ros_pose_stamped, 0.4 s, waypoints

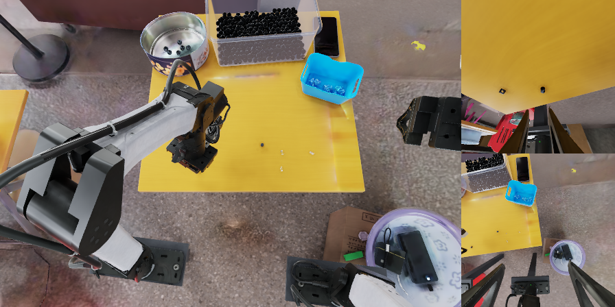R 267 -279 317, 45 -1 -89, -3 -100 -1, 92. L 238 141 49, -19 12 -97, -42 -91 -3, 26. Camera 55 -5 713, 32 8 -94, 12 -99 -4
right_pose: {position: {x: 0.2672, y: -0.2789, z: 0.3175}, orientation: {x: -0.973, y: 0.017, z: -0.232, w: 0.001}}
right_gripper: {position: 0.0917}
left_pose: {position: {x: 0.2380, y: 0.1407, z: 0.0492}, orientation: {x: -0.971, y: 0.211, z: 0.106, w: 0.039}}
left_gripper: {position: 0.0263}

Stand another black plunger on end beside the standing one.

right_pose: {position: {x: 0.2672, y: -0.2788, z: 0.3176}, orientation: {x: -0.972, y: 0.017, z: -0.233, w: 0.001}}
left_pose: {position: {x: 0.2456, y: 0.1322, z: 0.0470}, orientation: {x: -0.969, y: 0.214, z: 0.118, w: 0.024}}
left_gripper: {position: 0.0265}
